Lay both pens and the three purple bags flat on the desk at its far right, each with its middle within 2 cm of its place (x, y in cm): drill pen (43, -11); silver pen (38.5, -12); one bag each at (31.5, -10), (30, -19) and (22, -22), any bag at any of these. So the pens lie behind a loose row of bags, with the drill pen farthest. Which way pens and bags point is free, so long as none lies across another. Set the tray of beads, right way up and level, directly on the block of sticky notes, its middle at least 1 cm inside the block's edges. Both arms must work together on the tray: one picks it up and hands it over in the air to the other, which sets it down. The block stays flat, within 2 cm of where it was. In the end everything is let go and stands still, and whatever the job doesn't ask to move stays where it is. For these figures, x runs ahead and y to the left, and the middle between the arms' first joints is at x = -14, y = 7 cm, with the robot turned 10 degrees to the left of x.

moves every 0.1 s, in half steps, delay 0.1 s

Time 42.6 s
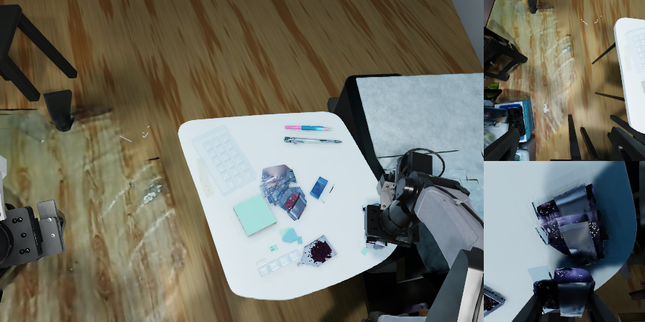C563 R576699302499600497599500485043 L423627287488588546597501524092

R501476506
R501482506
R500490502
hold
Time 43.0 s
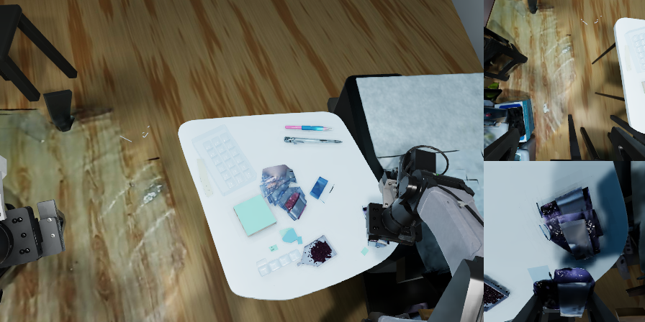C563 R576696303500600499599500485043 L423627287488588546597501524092

hold
hold
R501500504
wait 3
R483492529502502500500
R463484555502504500500
